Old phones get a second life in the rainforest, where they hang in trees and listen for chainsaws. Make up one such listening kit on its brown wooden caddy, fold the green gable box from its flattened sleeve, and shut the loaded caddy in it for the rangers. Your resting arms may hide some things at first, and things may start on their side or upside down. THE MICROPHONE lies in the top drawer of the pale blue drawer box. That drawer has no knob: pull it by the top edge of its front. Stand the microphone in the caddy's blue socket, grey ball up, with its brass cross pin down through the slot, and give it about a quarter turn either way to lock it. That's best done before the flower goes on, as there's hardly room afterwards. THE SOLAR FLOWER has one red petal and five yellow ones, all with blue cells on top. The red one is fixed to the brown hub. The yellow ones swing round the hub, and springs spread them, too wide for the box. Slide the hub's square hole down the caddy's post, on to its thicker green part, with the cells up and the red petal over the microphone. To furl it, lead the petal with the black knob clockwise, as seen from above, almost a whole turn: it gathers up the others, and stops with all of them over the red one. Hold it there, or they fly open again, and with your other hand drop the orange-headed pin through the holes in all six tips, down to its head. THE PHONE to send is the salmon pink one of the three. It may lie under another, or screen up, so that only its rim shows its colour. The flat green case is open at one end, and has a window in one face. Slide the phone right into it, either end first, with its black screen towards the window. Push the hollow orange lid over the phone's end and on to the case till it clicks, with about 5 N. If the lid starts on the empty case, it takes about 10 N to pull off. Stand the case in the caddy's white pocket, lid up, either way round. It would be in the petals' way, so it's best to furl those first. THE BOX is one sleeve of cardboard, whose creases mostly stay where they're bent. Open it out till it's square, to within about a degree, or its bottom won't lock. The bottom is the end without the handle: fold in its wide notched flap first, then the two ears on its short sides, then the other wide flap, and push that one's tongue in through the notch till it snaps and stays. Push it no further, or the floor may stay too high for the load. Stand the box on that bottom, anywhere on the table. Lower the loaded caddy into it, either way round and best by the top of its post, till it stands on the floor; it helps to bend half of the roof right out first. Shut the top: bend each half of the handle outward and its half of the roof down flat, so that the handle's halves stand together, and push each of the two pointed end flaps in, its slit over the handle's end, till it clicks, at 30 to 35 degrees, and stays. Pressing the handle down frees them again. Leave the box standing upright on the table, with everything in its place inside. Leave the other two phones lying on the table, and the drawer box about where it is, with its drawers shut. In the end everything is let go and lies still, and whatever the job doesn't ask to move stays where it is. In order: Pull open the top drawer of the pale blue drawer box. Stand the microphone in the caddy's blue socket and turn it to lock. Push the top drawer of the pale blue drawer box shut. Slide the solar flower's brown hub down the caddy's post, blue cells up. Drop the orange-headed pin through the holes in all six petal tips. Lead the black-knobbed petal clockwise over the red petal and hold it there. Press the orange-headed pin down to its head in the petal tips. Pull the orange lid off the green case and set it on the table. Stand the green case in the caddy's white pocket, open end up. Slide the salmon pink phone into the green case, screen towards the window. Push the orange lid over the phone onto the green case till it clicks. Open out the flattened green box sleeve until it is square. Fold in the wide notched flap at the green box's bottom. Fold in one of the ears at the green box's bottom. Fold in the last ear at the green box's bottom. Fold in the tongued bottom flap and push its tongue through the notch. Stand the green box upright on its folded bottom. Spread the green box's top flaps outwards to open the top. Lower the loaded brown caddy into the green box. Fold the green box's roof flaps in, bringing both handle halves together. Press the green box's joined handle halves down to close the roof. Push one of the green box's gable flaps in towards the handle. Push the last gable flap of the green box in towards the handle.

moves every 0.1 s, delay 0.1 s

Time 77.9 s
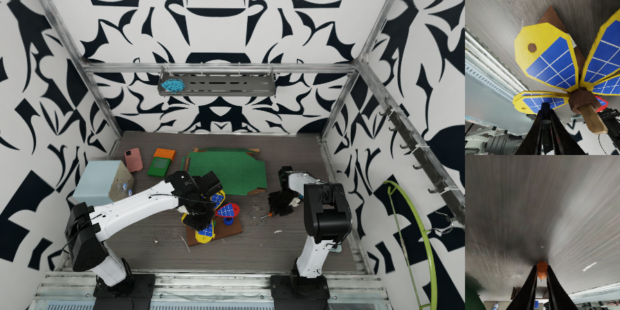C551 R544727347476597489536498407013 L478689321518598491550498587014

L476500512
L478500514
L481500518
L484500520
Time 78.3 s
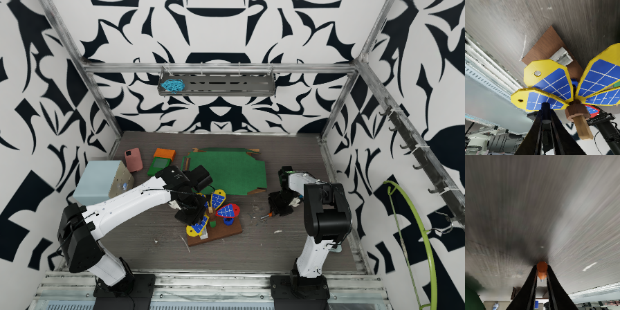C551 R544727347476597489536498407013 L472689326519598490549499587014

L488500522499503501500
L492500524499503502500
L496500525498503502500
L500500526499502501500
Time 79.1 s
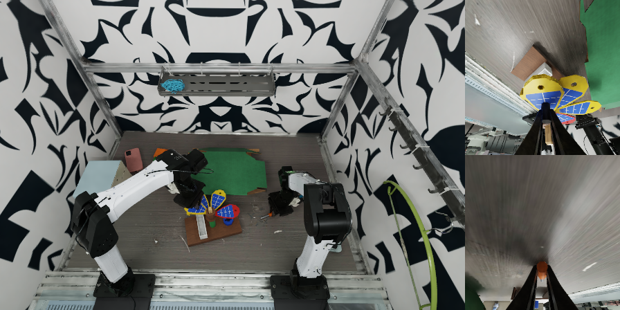C551 R544727348476597489536498407013 L469689340518598490550500587014

L519501521
L521501519
L524501515
L526501512
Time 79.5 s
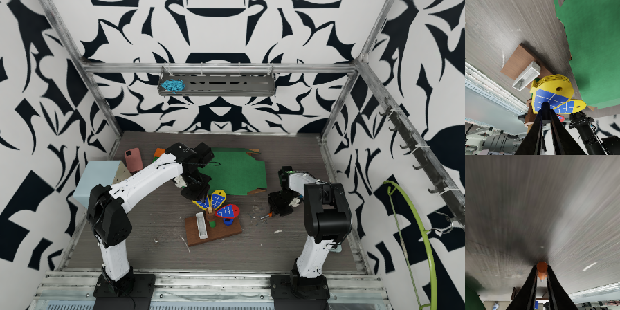C551 R544727348476597489536498407013 L475689346518598490551500586014

L527501508
L528501505
L528502500
L528502497
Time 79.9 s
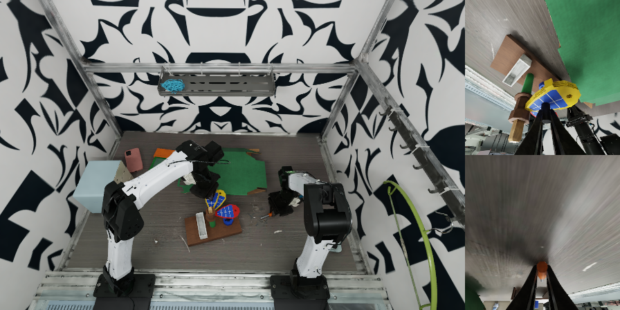C551 R544727348476597489536498407013 L482689348518598490552500585014

L527502493
L526502490
L523502485
L519502484
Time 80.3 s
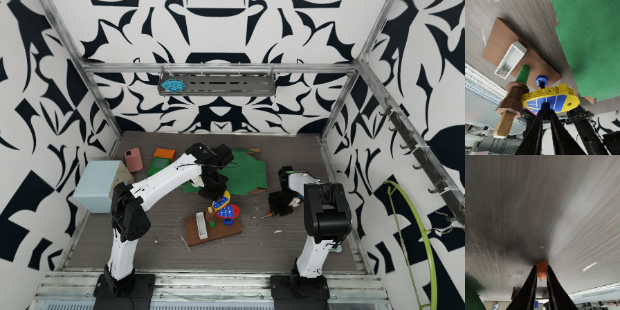C551 R544727348476597489536498407013 L490689345518598490552499585014

L514503487
L509503488
L507503489
L506502489
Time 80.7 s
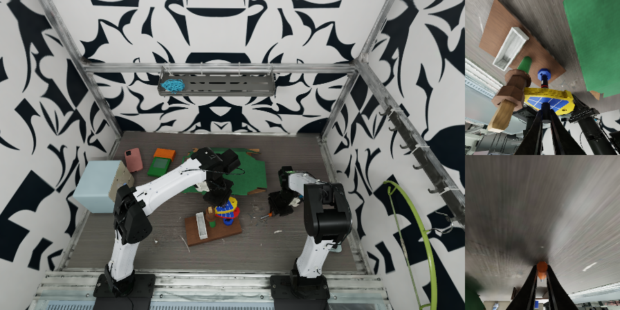C551 R544727348476597489536498407013 L493689340518598490552499586014

L504502491
L503502492
L503502492
L503502492
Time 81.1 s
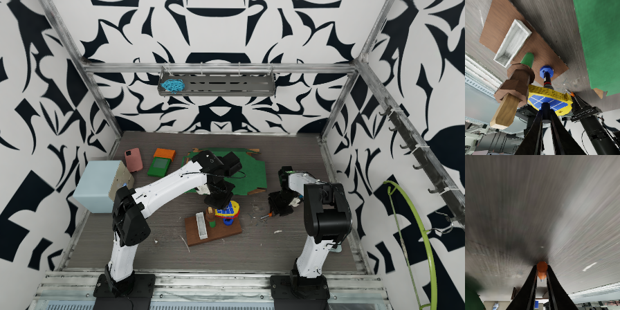C551 R544727348476597489536498407013 L494689338518598490551499586014

L502502491
L502502491
L501502493
L501502494
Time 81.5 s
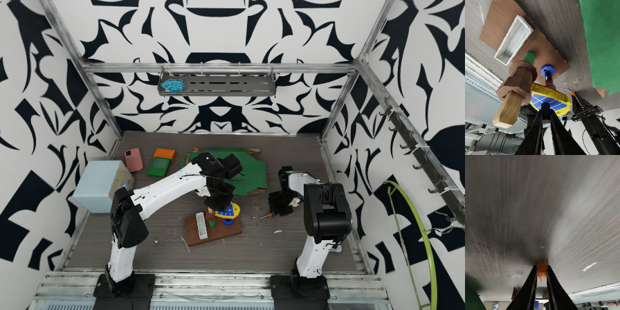C551 R544727348476597489536498407013 L495689336519598491551499586014

L501502495
L501503495
L501503495
L501503495
L500502496
L500502497
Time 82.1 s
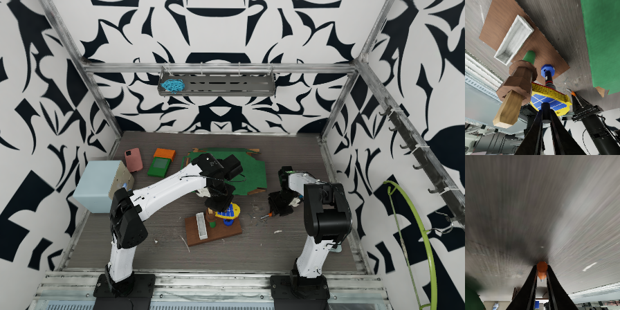C551 R544727348476597489536498407013 L495689336518598491550498586014

L500503497
L500502497
L500502497
L500502497
L499502498
L499502498
L499502498
L499502498
L499502498
L499502498
R499490500503496502500 L499502498
R498480501507492503500 L500502498
R495477502512486504500 L499502498
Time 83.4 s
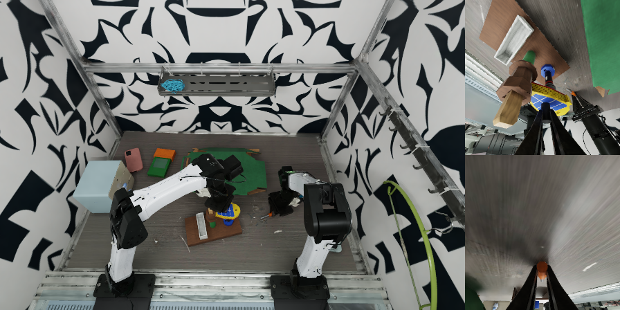C551 R544727348476597490537499407013 L495689336518598492550498586014

R493475502516483505500 L499502498
R490478500518480506500 L499502498
R488482501519479506500 L500502498
R486482504520479506500 L499502498
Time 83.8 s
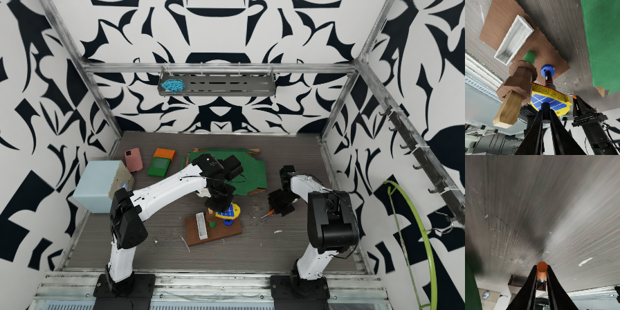C551 R543722347474597498550512414013 L495689336518598492550498586014

R485480507521479506500 L499502498
R485479508522479506500 L499502498
R484478507523478506500 L499502498
R484477506523478506500 L499502498
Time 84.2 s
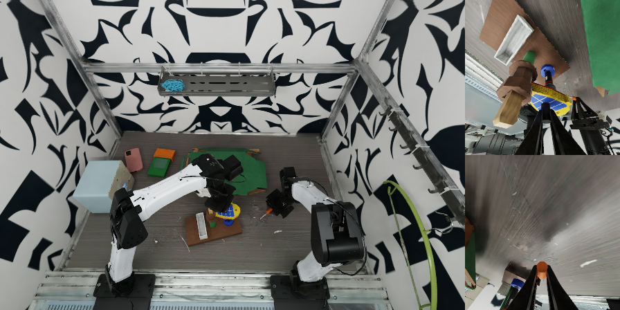C551 R539718347470595509564527428013 L495689336518598492550498586014

R483476506523478506500 L499502498
R483475507524479506500 L499502498
R483474506524479506500 L499502498
R482473505524479506500 L499502498
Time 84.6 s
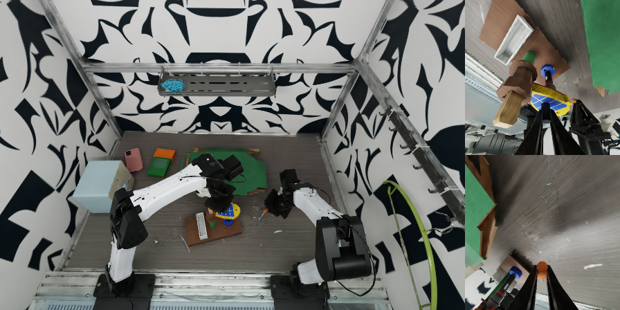C551 R536713347464591519575541448013 L495689336518598492550498586014

R482471506524478506500 L499502498
R482471505524478506500 L499502498
R483470504525478506500 L499502498
R483469502525478506500 L499502498
